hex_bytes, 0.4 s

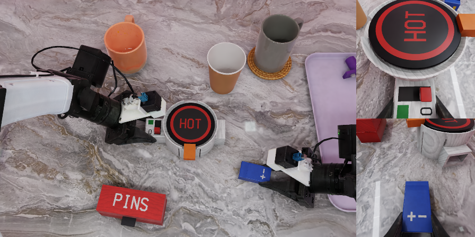R 165 708 221, -81 54 22, 24 -3 97, 34. L -77 700 324, 73 68 -4, -5 -1 -100, 44. Camera 723, -2 89 45, 100 2 0

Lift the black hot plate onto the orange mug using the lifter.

7F78058077EF7E67FE6D97F27FC8087FF7DD7F956E
